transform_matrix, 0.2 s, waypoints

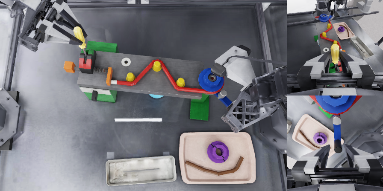R -5 -260 178, 1 0 -100, 65 -76 1, 34. L 140 125 280, -36 -84 -41, -93 36 8, 16. Camera -151 -22 794, 29 1 -96, 0 -100 -1
right matrix: 0.762 0.647 0.014 -0.005 0.647 -0.762 -0.001 -0.260 0.010 0.010 -1.000 0.178; gripper: 0.034
left matrix: -0.079 -0.930 -0.358 0.140 -0.409 0.358 -0.839 0.125 0.909 0.080 -0.409 0.280; gripper: 0.016

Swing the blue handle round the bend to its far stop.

right matrix: 0.763 0.647 0.015 -0.004 0.647 -0.763 -0.001 -0.260 0.011 0.011 -1.000 0.178
left matrix: -0.257 -0.927 -0.273 0.120 -0.388 0.357 -0.849 0.128 0.885 -0.112 -0.452 0.279; gripper: 0.000
